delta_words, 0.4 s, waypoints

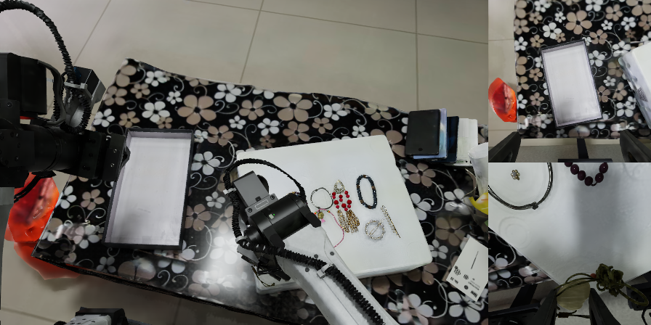R 44 680 134, -2 100 1, 86 2 -51, 31. L -239 489 272, 10 87 48, 97 2 -23, 94. Camera 812, 0 89 45, 100 0 0

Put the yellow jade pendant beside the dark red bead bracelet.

R right 30 up 13 away 35 tipnear 2 cw 14 tipright 1 close 6 L right 0 open 1
